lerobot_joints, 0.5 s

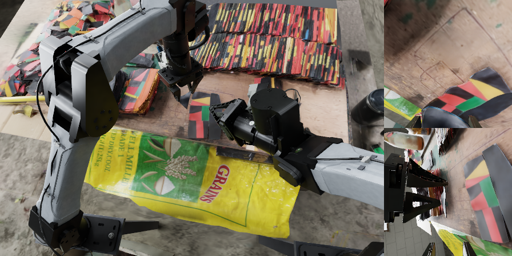R joints 43 93 39 24 -7 77, 307 -1 114, 55 67 -49, -19 -47 -86, 28. L joints -27 141 130 -88 8 -69, 383 93 71, -20 -5 -98, 67 -74 -10, 47. Camera 60 0 576, 40 11 -91, 12 -99 -7
{"right_j1.pos": 42.7, "right_j2.pos": 93.1, "right_j3.pos": 39.0, "right_j4.pos": 24.2, "right_j5.pos": -6.9, "right_j6.pos": 77.2, "right_grip.pos": 31, "left_j1.pos": -26.7, "left_j2.pos": 141.4, "left_j3.pos": 130.0, "left_j4.pos": -87.8, "left_j5.pos": 7.8, "left_j6.pos": -68.7, "left_grip.pos": 51}

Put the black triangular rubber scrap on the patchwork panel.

{"right_j1.pos": 52.9, "right_j2.pos": 107.0, "right_j3.pos": 34.3, "right_j4.pos": 50.4, "right_j5.pos": 14.3, "right_j6.pos": 92.7, "right_grip.pos": 30, "left_j1.pos": -27.0, "left_j2.pos": 147.0, "left_j3.pos": 136.9, "left_j4.pos": -94.2, "left_j5.pos": 11.1, "left_j6.pos": -87.4, "left_grip.pos": 46}
